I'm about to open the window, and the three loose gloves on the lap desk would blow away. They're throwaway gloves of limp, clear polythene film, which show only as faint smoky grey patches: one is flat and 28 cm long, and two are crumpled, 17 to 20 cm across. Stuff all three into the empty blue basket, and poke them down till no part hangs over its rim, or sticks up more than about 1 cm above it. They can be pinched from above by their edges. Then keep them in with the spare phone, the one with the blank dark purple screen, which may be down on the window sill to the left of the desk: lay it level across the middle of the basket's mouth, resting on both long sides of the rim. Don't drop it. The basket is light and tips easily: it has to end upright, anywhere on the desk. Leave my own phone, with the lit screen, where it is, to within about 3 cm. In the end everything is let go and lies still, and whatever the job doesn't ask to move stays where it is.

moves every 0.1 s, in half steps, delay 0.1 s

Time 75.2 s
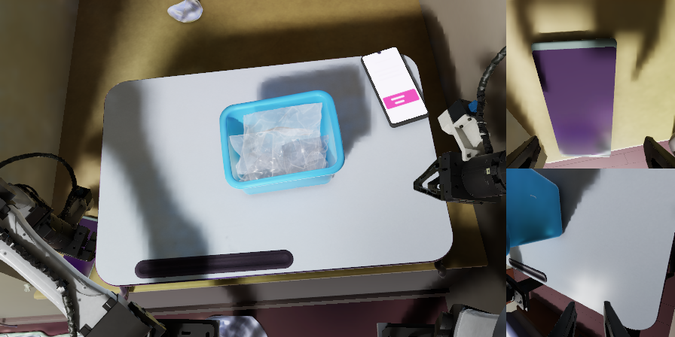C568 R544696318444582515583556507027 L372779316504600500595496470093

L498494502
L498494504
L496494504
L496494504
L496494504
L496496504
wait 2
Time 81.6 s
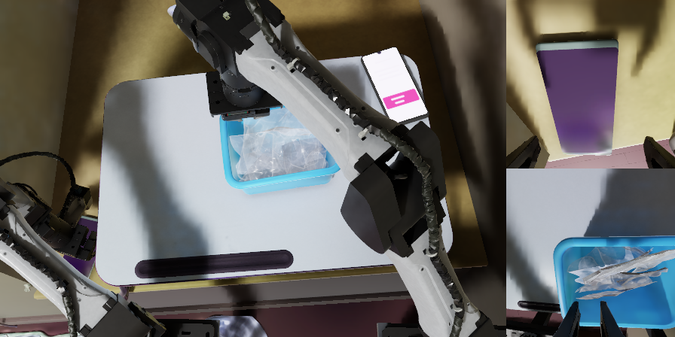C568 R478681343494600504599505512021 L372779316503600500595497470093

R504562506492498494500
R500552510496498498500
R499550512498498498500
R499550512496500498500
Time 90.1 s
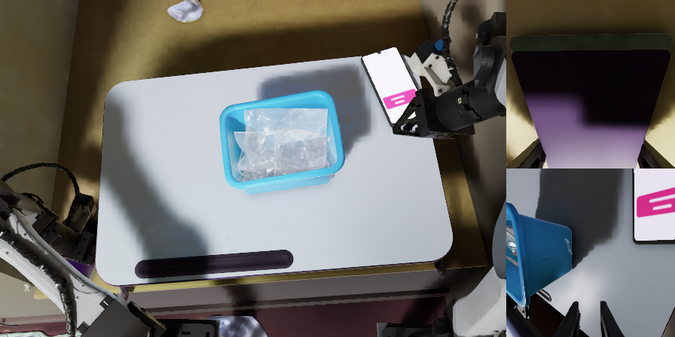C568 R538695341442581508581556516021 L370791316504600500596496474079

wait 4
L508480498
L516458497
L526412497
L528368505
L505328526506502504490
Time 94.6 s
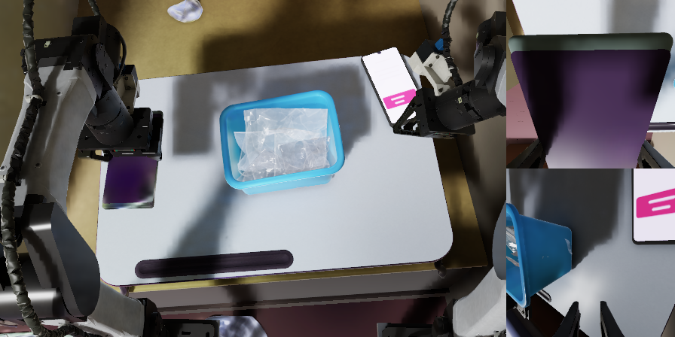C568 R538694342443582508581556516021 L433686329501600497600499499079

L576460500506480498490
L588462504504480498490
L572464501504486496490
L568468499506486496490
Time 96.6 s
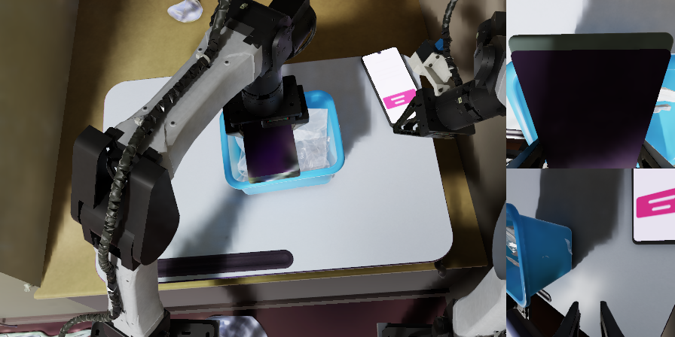C568 R538694342443582508581556516021 L486687339501600500599499512079

L521466487
L521464487
L521466487
L517464485
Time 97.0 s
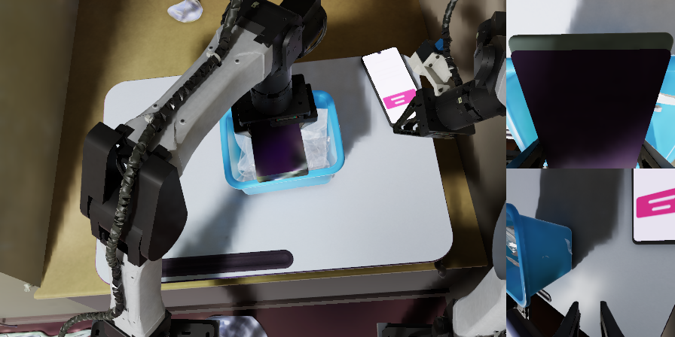C568 R538694342443582508581556516021 L489687340501600500599499512079

L511464485
L505462484
L505462484
L505462486
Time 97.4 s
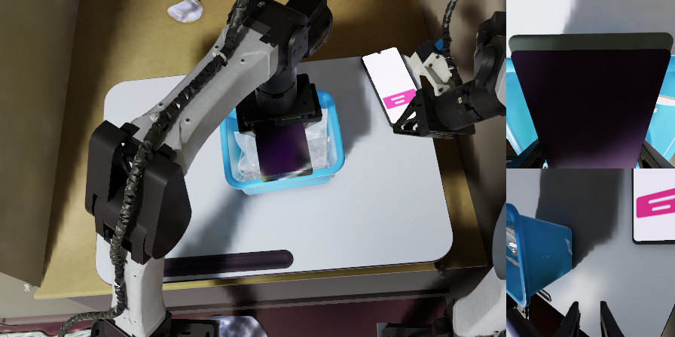C568 R538694342443582508581556516021 L490688340501600500599500513079

L505462486
L505466486
L501474488
L500478492
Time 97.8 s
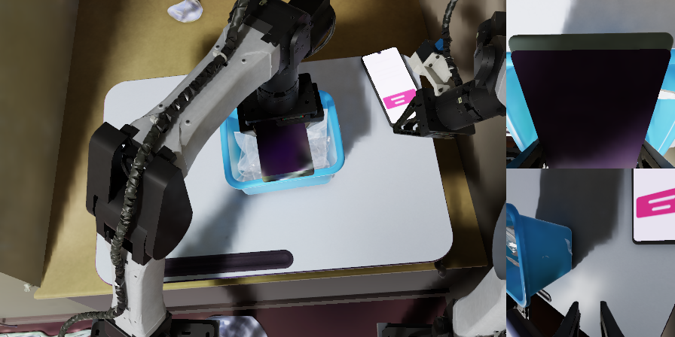C568 R538694342443582508581556516021 L490686339500600499599500512079

L498478496
L500484498
L500492502
hold
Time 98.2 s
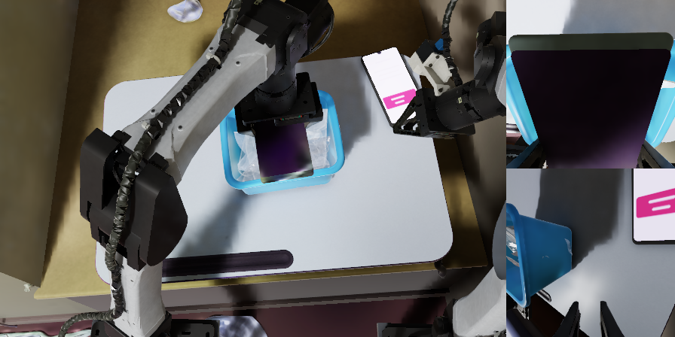C568 R538694342443582508581556516021 L490683338502600501599498512079

L502504504
L502504502
L502504502
L500504504
L502504504
L502504502
L502504502
L500504502
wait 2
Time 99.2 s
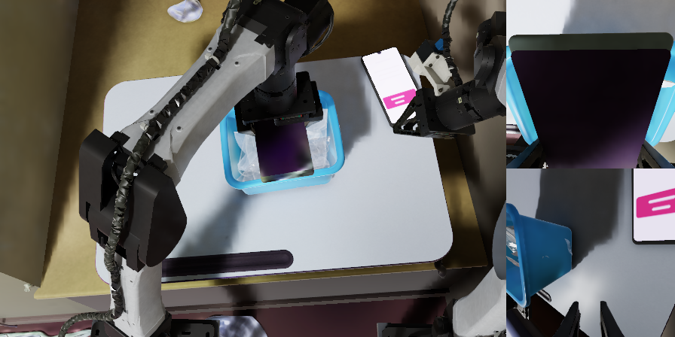C568 R538694342443582508581556516021 L490683338502600501599498512079

hold
hold
L500516500
L502526500
L502532500
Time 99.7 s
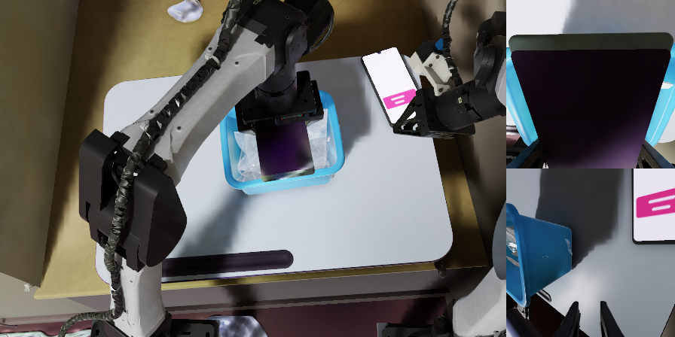C568 R538694342443582508581556516021 L491683338502600502599497512079

L500528498
L502524500
L500524500
L500526498
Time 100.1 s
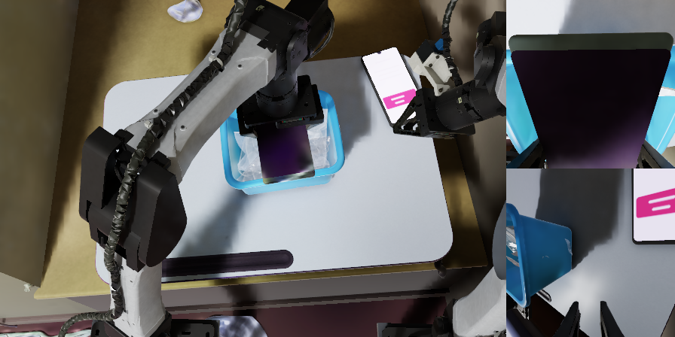C568 R538694342443582508581556516021 L491686339503600502599497512079

L500526498
L500526498
L500522498
L498518496
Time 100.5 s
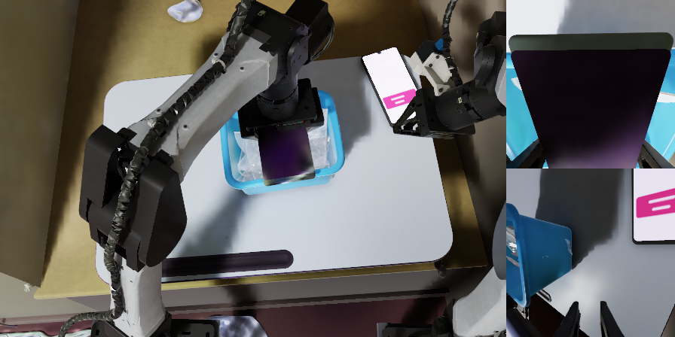C568 R538694342443582508581556516021 L491689339503600502599497512079

L498512496
L498510496
L498510496
L498510494
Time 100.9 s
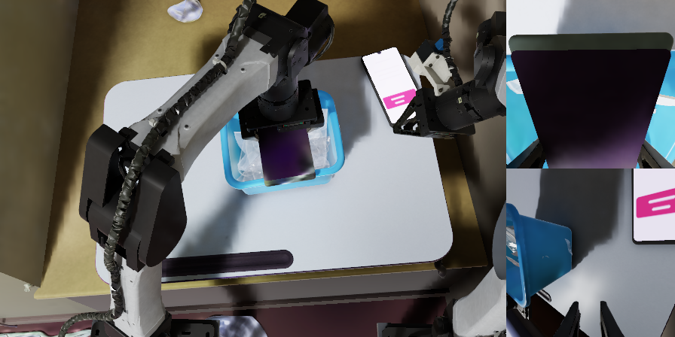C568 R538694342443582508581556516021 L491690339503600502599497512079

L498508494
L498506496
hold
hold
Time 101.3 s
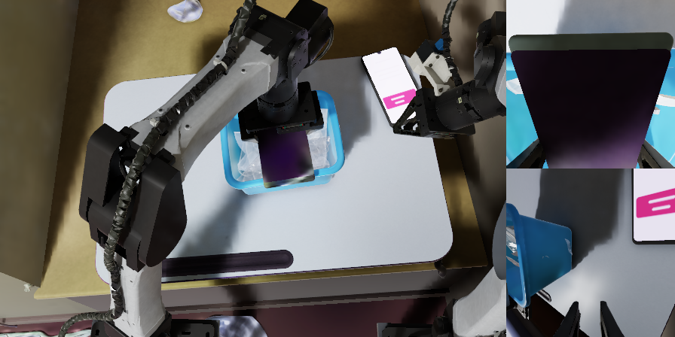C568 R538694342443582508581556516021 L491690339502600502599498512079

L500504498
L500506498
L500506498498498502516
L500506498498498502516
L500506496498500500513
L500506498
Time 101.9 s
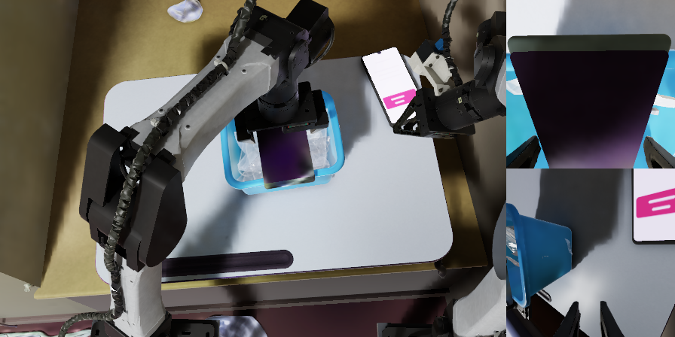C568 R538694342443582508581556516021 L491690339502600502599498513093

L498506498
hold
L500470500
L500436500502500498500
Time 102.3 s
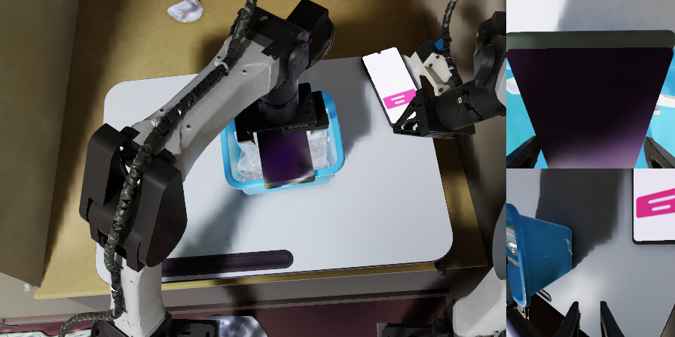C568 R538694342443582508581556516021 L491691338502600501599498513093

L492408500506500498500
L484398499
L449422488
L423440486
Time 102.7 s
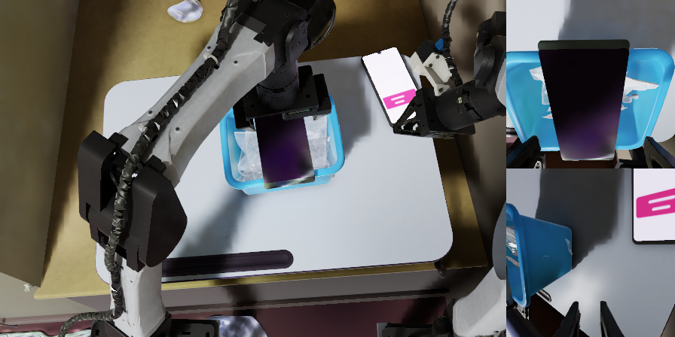C568 R538694342443582508581556516021 L492681340505600504599495512093

L407460484
L401464485
L409468484
L417472486502506500500
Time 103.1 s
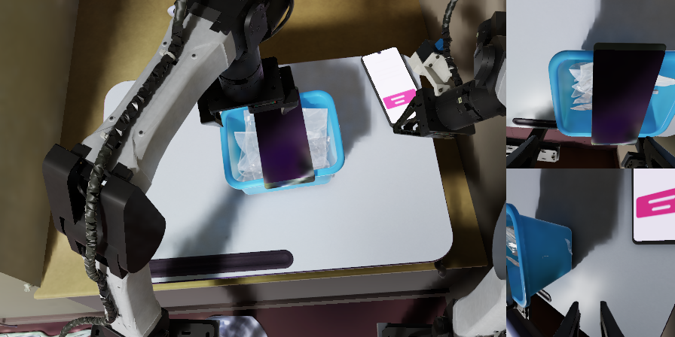C568 R538694342443582508581556516021 L478674339503600503599496515093

L441478489504506500500
L452480492504508500500
L458482492504508500500
L456482496504506500500
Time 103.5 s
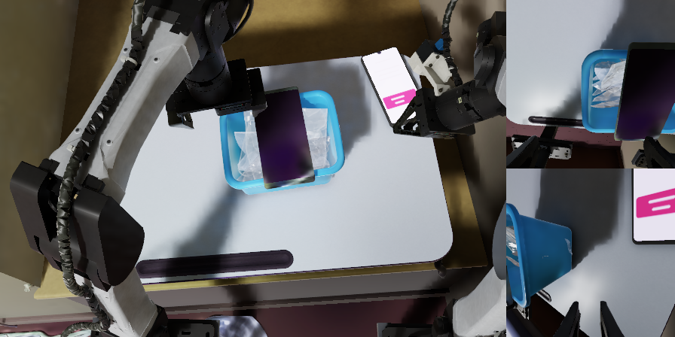C568 R538694342443582508581556516021 L469672338503600503599496514093

L460480494
L466480496
L472482493
L474484493
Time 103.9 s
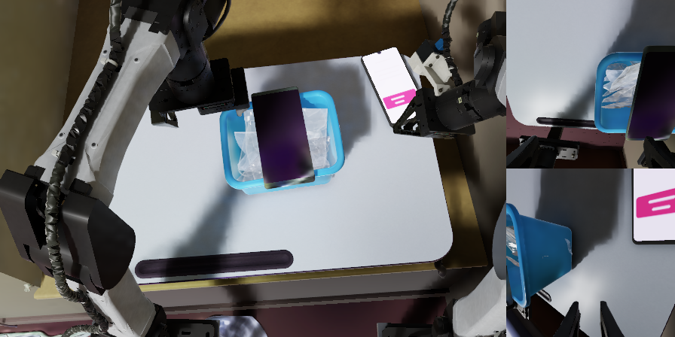C568 R538694342443582508581556516021 L464671338503600503599496513093

L474484491
L474484491
L476484491
L482484493
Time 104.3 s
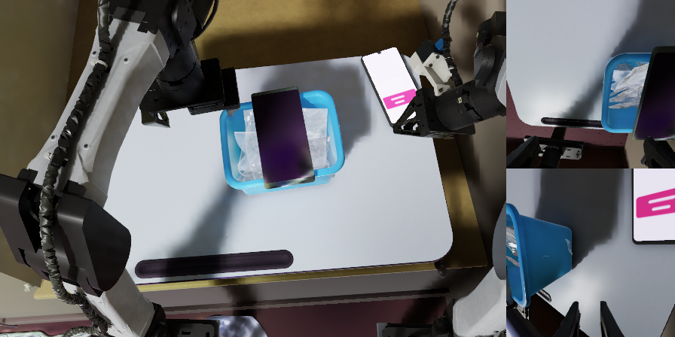C568 R538694342443582508581556516021 L461671338503600503599496513093

L488486493
L492486492
L492486494
L492486494
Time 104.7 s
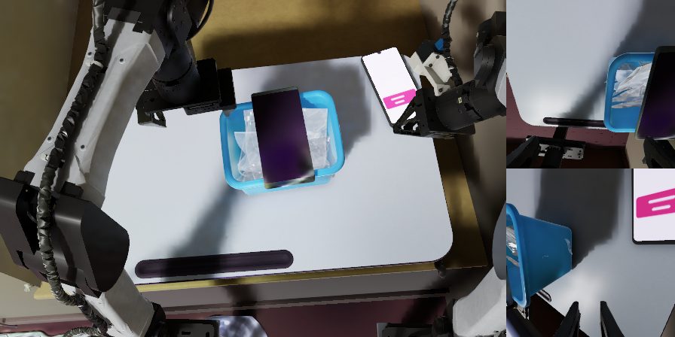C568 R538694342443582508581556516021 L460671338503600503599496513093

L492486494
L492488494
L494492496
L498498498
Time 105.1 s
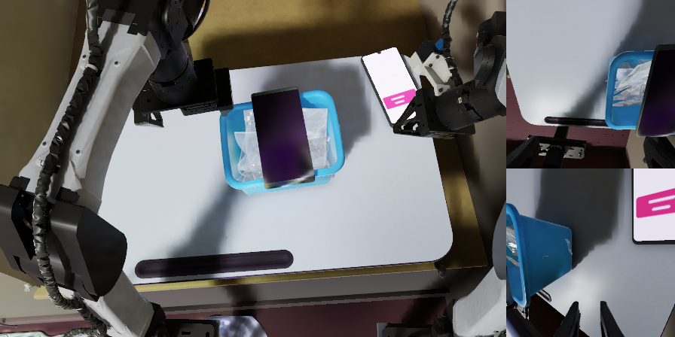C568 R538694342443582508581556516021 L459669337504600505599496512093

hold
hold
hold
hold
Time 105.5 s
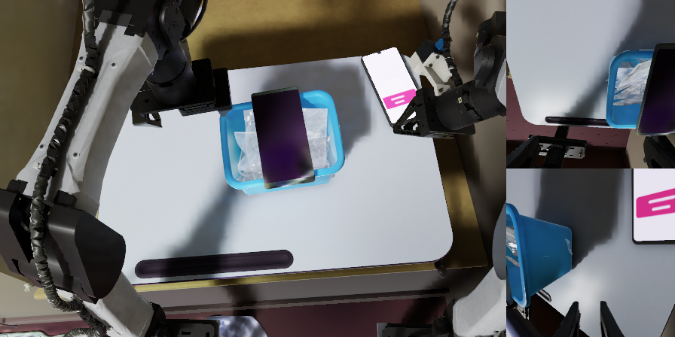C568 R538694342443582508581556516021 L459669337504600505599496512093

hold
hold
hold
hold
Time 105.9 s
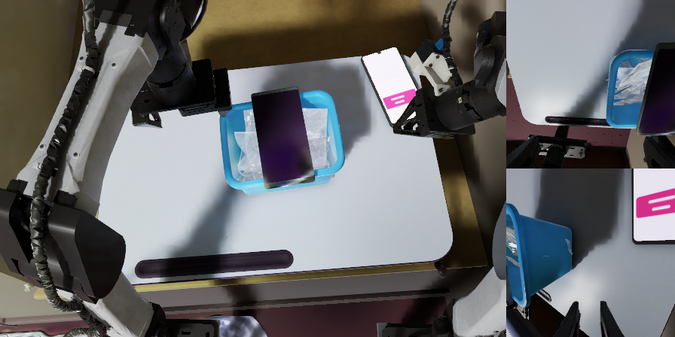C568 R538694342443582508581556516021 L459669337504600505599496512093

hold
hold
hold
hold
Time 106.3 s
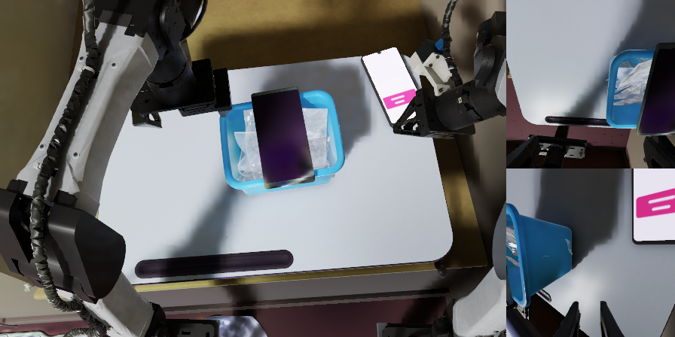C568 R538694342443582508581556516021 L459669337504600505599496512093

done
